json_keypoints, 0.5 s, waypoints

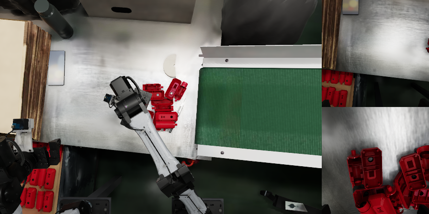R 393 7 133, 7 2 -100, 93 -36 5, 95. L 271 275 316, 48 0 -88, 2 -100 1, 95. Camera 286 -92 1083, 12 1 -99, 0 -100 -1
{"right": {"points": [384.8, 4.2, 252.6, 339.5, 27.5, 129.8, 446.2, -13.7, 136.1]}, "left": {"points": [214.2, 275.3, 421.6, 272.6, 217.7, 317.0, 270.0, 332.3, 315.2]}}

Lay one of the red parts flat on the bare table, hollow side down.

{"right": {"points": [379.4, 13.8, 243.0, 327.9, 30.9, 121.6, 436.6, -5.2, 124.4]}}
